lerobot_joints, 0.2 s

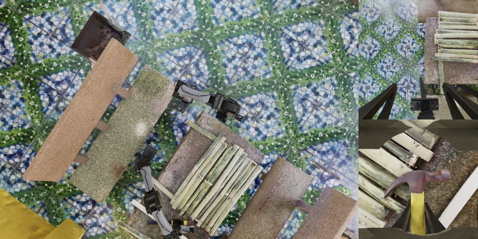R joints -32 132 115 -63 -20 -61, 448 -464 58, 30 22 -93, 51 -86 -4, 26. L joints 13 76 98 -84 8 12, 273 304 301, 47 -1 -88, -1 -100 1, 92. Camera 73 126 2012, -2 -1 -100, 83 55 -2
{"right_j1.pos": -31.8, "right_j2.pos": 132.4, "right_j3.pos": 115.0, "right_j4.pos": -63.2, "right_j5.pos": -19.9, "right_j6.pos": -60.6, "right_grip.pos": 29, "left_j1.pos": 13.1, "left_j2.pos": 76.1, "left_j3.pos": 97.9, "left_j4.pos": -84.0, "left_j5.pos": 7.6, "left_j6.pos": 11.7, "left_grip.pos": 100}

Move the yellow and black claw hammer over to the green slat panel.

{"right_j1.pos": -26.8, "right_j2.pos": 125.7, "right_j3.pos": 113.4, "right_j4.pos": -64.5, "right_j5.pos": -22.0, "right_j6.pos": -63.0, "right_grip.pos": 0, "left_j1.pos": 13.1, "left_j2.pos": 76.1, "left_j3.pos": 97.9, "left_j4.pos": -84.0, "left_j5.pos": 7.6, "left_j6.pos": 11.7, "left_grip.pos": 100}
